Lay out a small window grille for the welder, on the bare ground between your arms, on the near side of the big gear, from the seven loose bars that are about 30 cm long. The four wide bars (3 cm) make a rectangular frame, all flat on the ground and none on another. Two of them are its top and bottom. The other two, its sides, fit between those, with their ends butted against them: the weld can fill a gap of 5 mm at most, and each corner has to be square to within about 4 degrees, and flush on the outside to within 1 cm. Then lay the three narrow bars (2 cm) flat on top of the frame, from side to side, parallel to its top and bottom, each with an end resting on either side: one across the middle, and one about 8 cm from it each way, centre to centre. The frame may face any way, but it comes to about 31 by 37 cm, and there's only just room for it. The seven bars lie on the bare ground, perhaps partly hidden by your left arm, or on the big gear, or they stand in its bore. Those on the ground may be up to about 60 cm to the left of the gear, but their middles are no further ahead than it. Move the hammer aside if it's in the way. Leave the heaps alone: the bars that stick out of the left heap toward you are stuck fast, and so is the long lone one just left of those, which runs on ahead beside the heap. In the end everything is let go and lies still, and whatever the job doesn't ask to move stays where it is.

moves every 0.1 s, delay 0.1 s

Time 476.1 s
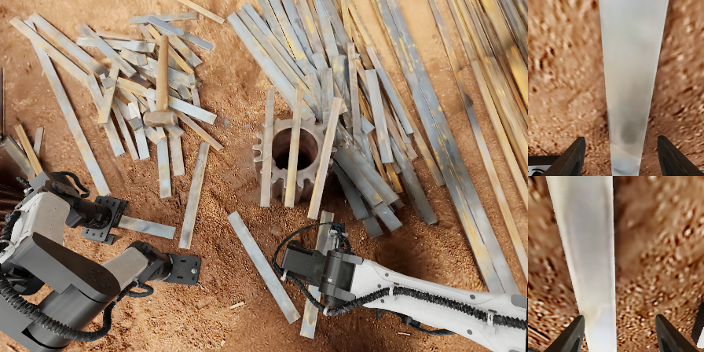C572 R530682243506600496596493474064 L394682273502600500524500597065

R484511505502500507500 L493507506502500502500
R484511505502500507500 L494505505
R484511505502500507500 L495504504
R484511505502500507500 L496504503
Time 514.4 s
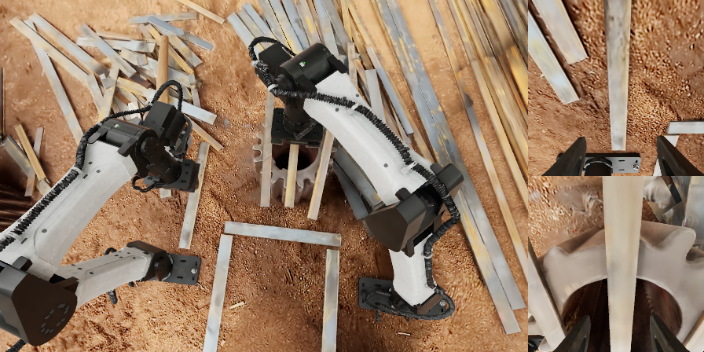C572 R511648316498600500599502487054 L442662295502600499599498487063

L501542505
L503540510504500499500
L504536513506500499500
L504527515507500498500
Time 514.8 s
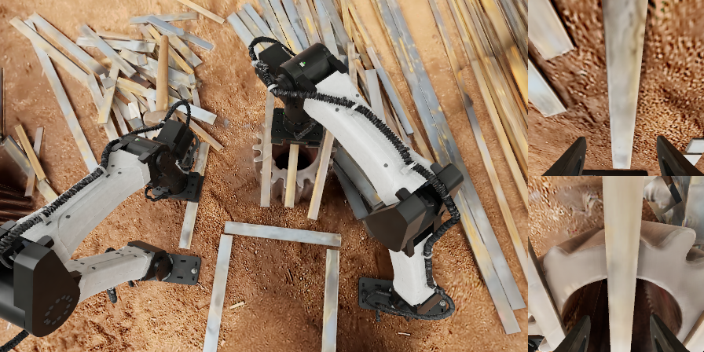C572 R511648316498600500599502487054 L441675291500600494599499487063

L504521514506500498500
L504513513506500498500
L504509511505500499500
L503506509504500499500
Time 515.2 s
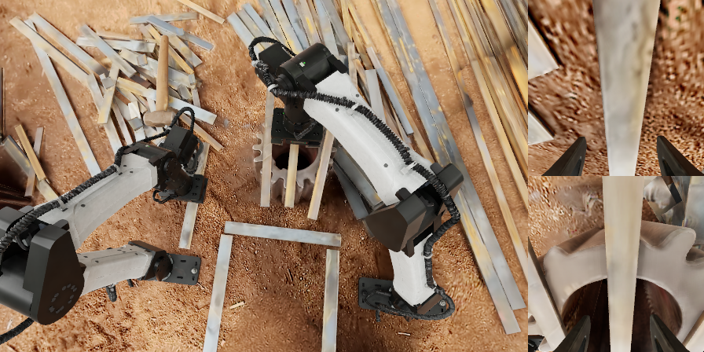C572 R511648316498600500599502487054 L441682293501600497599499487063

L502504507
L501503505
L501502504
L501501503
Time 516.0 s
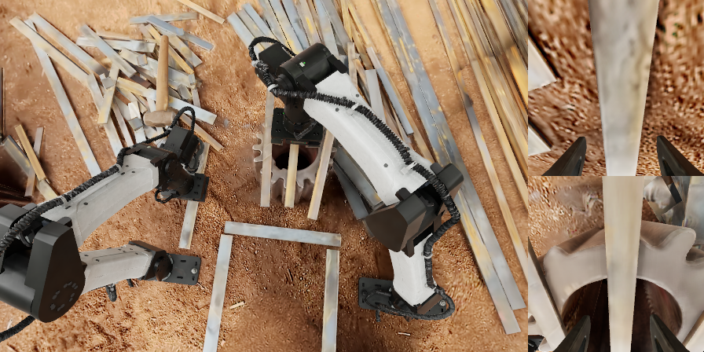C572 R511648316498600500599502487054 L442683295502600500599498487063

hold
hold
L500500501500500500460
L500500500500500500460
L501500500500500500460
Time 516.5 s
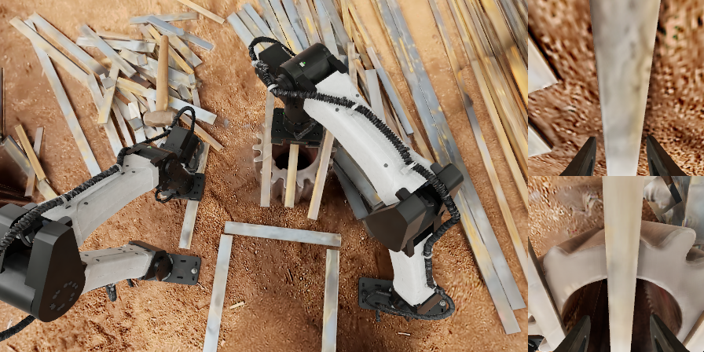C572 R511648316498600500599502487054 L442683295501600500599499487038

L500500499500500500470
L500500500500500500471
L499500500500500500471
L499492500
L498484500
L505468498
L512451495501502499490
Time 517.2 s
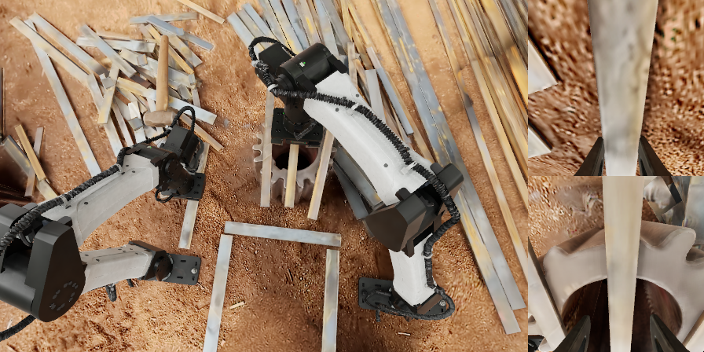C572 R511648316498600500599502487054 L442683295501600500599499487030

L524433487504504498490
L534423478507507496490
L535422463507510497490
L529426451505511498490
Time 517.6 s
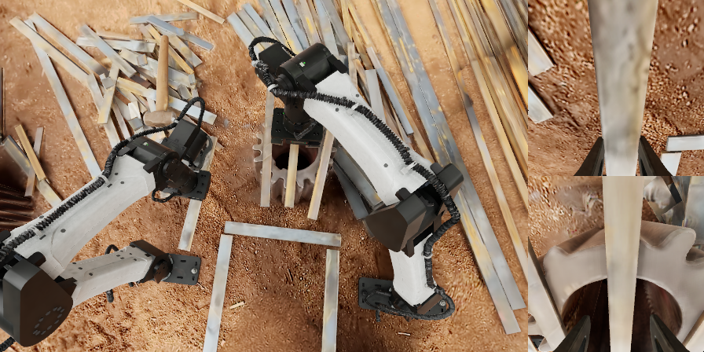C572 R511648316498600500599502487054 L451667292504600505597497478030

L522433441504513499490
L517437437504514500490
L516446434504518500490
L516453432505520500490
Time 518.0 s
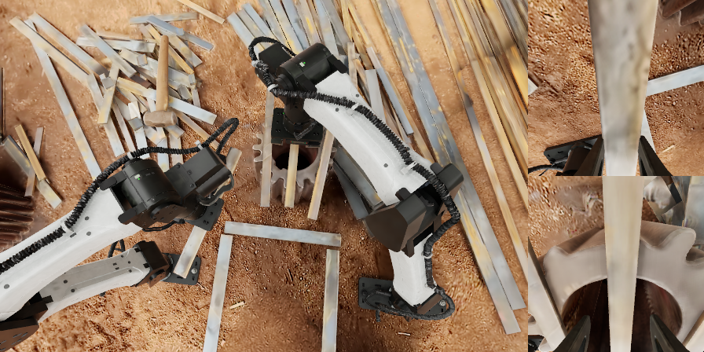C572 R511648316498600500599502487054 L463649274507599508589497455030

L518468431504522500490
L520479432503522500490
L523492436501521501490
L528501438500521502490
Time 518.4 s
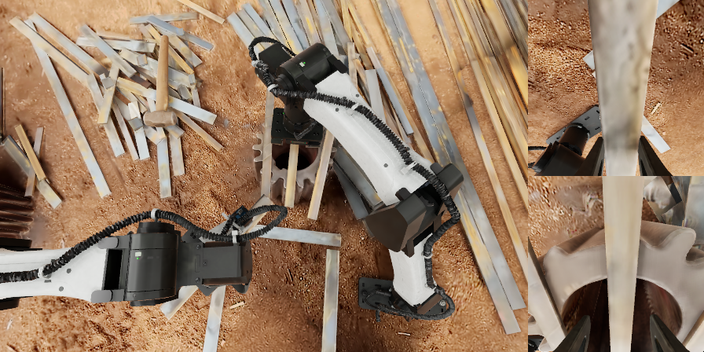C572 R511648316498600500599502487054 L471642249507599507568501427030

L531506437499521500490
L535507433497522497490
L536508429495523496490
L535509426494523496490
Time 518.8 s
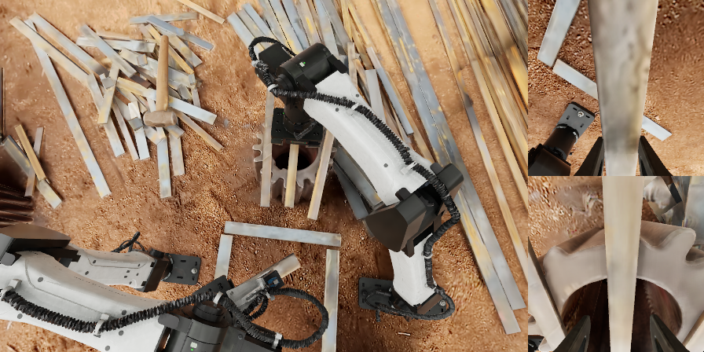C572 R511648316498600500599502487054 L478649228500600508545508411030

L531512423492523497490
L528514421491524498490
L524517421491526499490
L523519420491527499490
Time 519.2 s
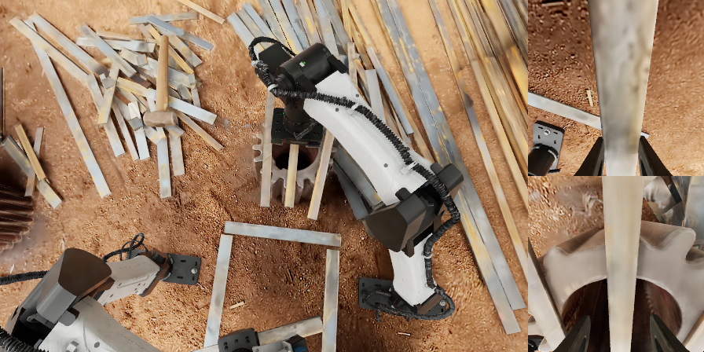C572 R511648316498600500599502487054 L486659206499600507521507403030

L519522427491525499490
L516523433490523499490
L512521448491518499490
L510519458491514498490
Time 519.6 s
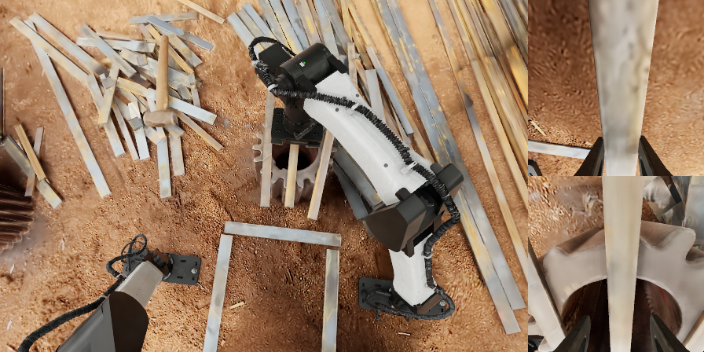C572 R511648316498600500599502487054 L490672186498600505498505400030

L508514470492509498490
L507510478492506497490
L505506485493505498490
L501505489495504499490
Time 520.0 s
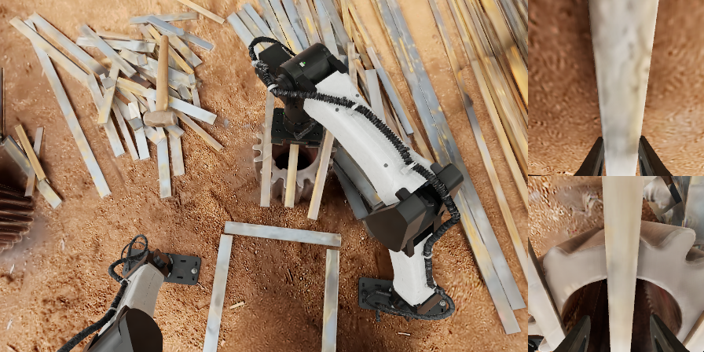C572 R511648316498600500599502487054 L493679180500600502491502400030

L499503491496503500490
L498501492496503501490
L498498493496503501490
L498495493496503501490
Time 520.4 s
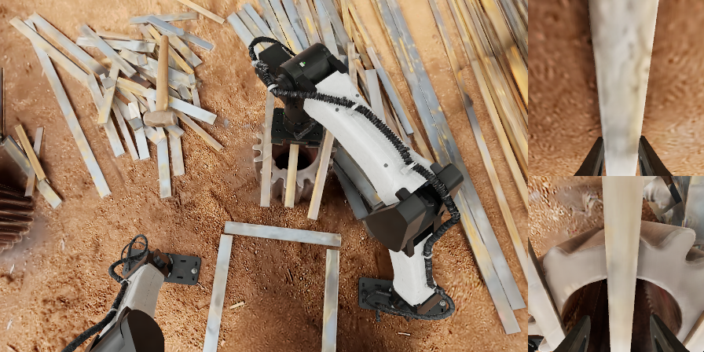C572 R511648316498600500599502487054 L493682179501600501490501400030

L498495493497503501490
L497494493497503501490
L497494493497503501490
L498494494497502501490
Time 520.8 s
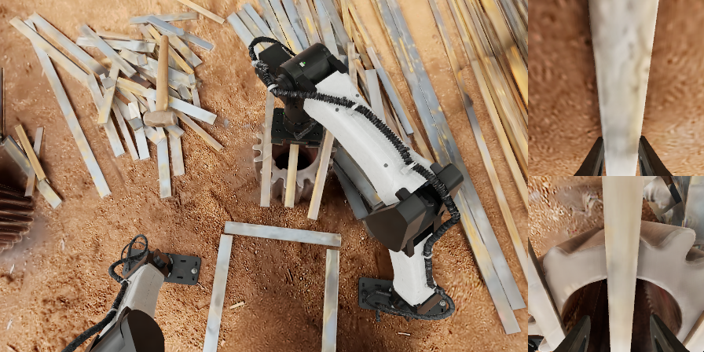C572 R511648316498600500599502487054 L493682179501600501489501401030

L498494494497502500490
L499494495
L500495496
L502495498
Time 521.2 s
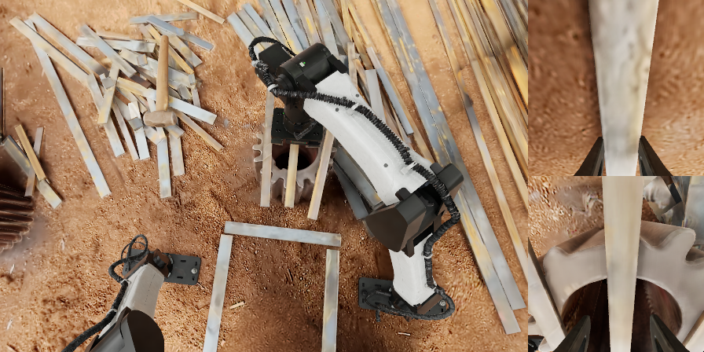C572 R511648316498600500599502487054 L492682178499600499488499401030

L503495499
L503495499
L503495499
L503495499
L503495499
L503495499
L503495499
L503495499
L502496499
L502497499
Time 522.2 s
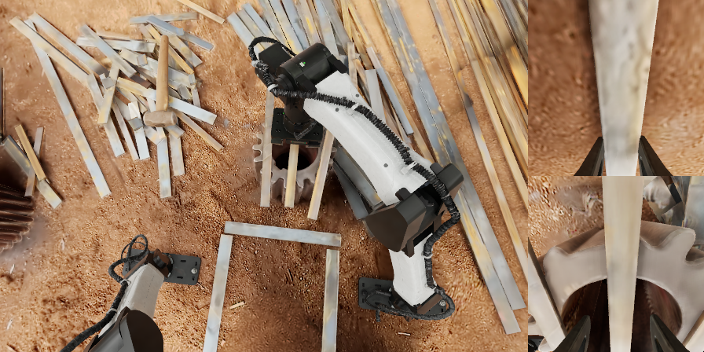C572 R511648316498600500599502487054 L492682178499600499487499401030

L501498499
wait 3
L502500500
L502500500501499500490
L501500500501499500524
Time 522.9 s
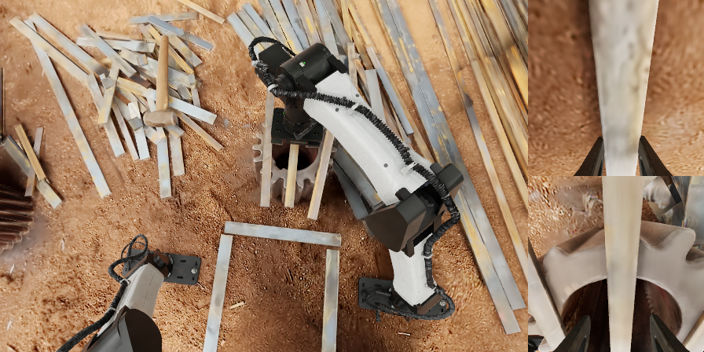C572 R511648316498600500599502487054 L492681177500600498487498401030

L500501500501499500524
L498503502501499501522
L496507505502499502500
L496510505505499502500
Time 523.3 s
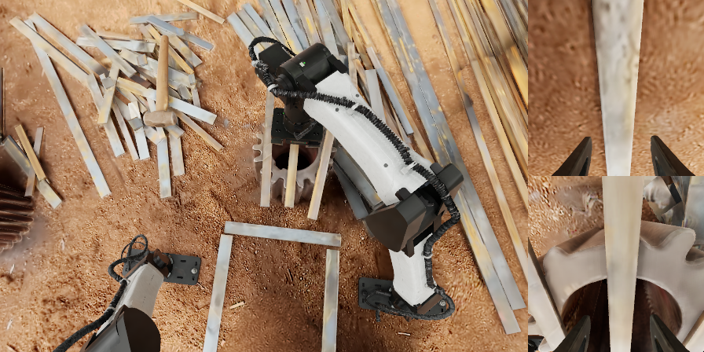C572 R511648316498600500599502487054 L494679176502600496487496401053

L496511505507499502500
L497512506509499502500
L497514506511499501500
L496516507511499502500
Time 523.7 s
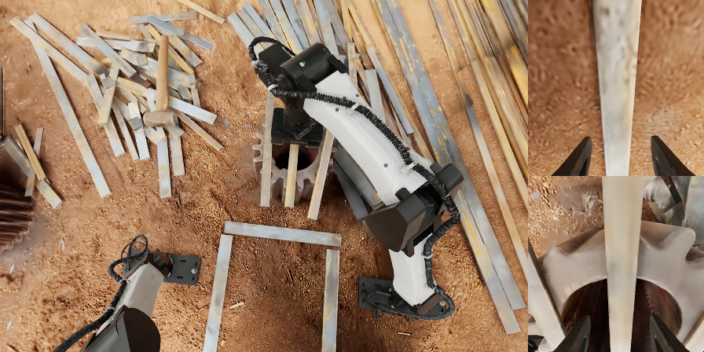C572 R511648316498600500599502487054 L494678175503600496488496401053

L494519509510499503500
L494519510509499504500
L495518510508499503500
L495517510508500503500
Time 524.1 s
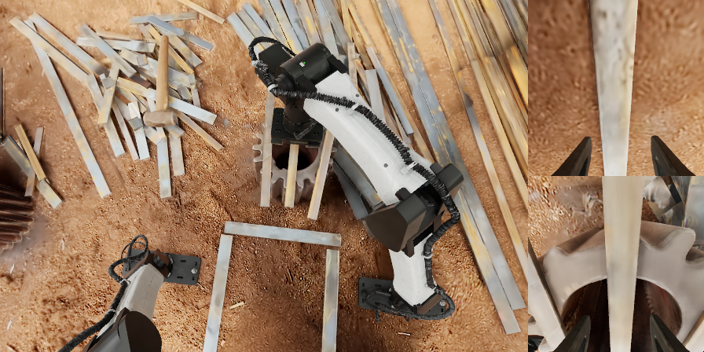C572 R511648316498600500599502487054 L494678175504600498488499401053

L495515508507500503500
L496509506505500502500
L498504503
hold
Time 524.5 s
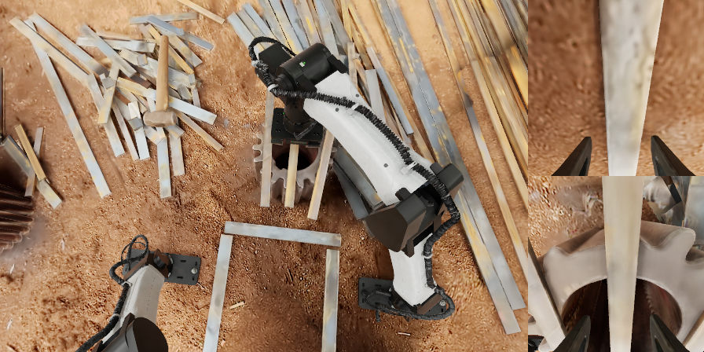C572 R511648316498600500599502487054 L493682177501600505488505401053

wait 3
L500499502
L500499505
L500499512501500500500
L500499520503500500500
L498498530506500501500
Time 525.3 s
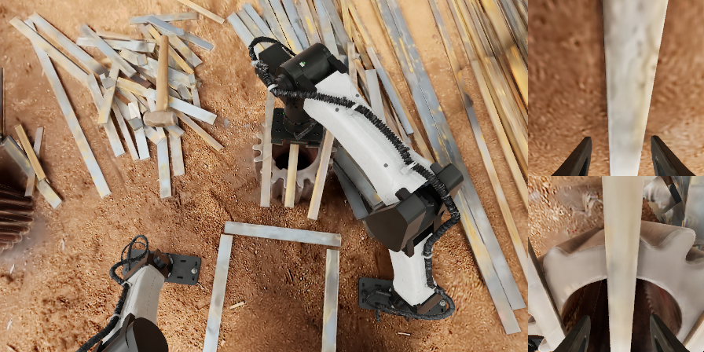C572 R511648316498600500599502487054 L493682178501600506488506401053

L499496538508500501500
L498494545510500502500
L496493550513500502500
L495493551514500503500
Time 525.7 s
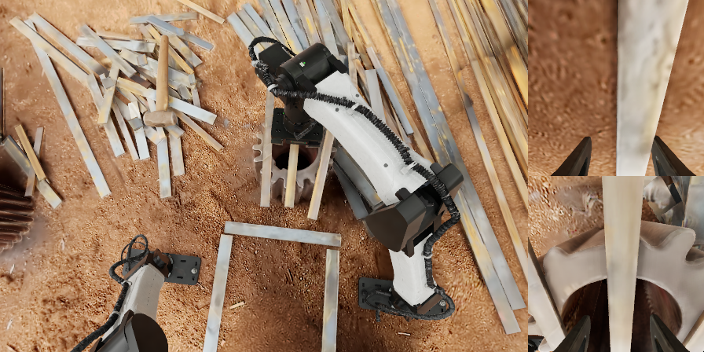C572 R511648316498600500599502487054 L493683183500600509489509401054

L493492552514501503500
L493492551515500503500
L493492551515500503500
L493492546514500503500
